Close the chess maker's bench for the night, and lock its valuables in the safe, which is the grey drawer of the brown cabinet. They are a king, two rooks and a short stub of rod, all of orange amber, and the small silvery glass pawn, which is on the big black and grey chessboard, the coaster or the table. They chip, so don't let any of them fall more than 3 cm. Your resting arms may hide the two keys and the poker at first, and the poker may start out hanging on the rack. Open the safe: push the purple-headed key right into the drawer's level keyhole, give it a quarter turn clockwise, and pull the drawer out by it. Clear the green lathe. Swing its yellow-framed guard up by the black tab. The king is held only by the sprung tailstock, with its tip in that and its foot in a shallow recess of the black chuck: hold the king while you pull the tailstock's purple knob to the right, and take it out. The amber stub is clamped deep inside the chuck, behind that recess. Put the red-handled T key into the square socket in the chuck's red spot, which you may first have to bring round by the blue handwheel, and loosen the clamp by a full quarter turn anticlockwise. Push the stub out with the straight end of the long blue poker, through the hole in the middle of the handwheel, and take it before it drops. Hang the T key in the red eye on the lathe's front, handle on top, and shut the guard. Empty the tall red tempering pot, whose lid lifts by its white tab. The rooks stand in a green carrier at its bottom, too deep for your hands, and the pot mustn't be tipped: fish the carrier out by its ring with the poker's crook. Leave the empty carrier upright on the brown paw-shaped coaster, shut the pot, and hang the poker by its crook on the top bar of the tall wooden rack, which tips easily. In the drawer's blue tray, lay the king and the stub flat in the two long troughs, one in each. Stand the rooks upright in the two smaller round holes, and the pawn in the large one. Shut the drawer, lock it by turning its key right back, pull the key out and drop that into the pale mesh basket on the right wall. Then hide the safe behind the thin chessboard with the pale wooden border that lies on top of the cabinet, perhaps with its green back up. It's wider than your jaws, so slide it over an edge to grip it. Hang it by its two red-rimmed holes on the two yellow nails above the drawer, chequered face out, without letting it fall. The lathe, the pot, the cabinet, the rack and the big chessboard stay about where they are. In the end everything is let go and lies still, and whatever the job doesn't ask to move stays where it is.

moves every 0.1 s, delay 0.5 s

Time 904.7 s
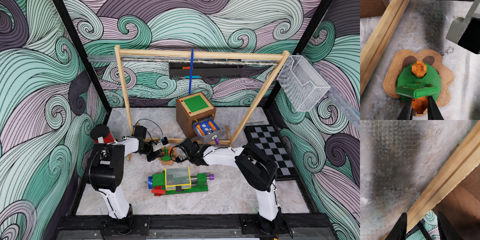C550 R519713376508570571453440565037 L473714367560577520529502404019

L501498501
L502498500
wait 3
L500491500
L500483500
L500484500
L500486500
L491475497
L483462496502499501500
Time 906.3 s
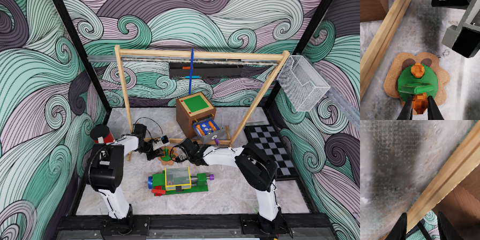C550 R519713376508570571453440565037 L472709366561577517528500404019

L496444508507484509500
L521447509509492507500
L538453506509498506500
L545459501508501504500
L546459500509501503500
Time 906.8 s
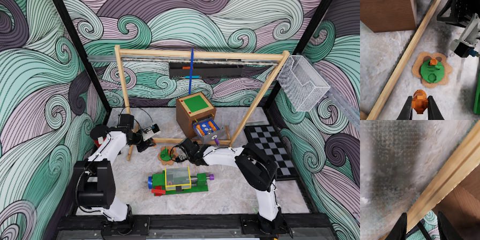C550 R519713376508570571453440565037 L462687369555576534542510410019

L545459497509500502500
L546460495509499501500
L541470497506495502500
L536479501503491502500
L532488506501488503500
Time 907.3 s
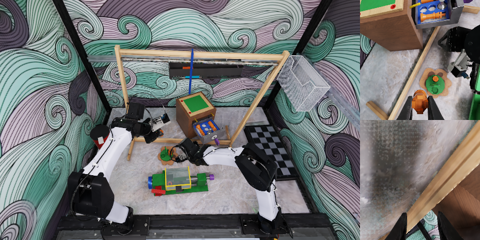C550 R519713376508570571453440565037 L476667371552574542539523411019

L518495509500487503500
L519500510499484504500
L523502511498480505500
L529502514498478506500
L532505516498475504500
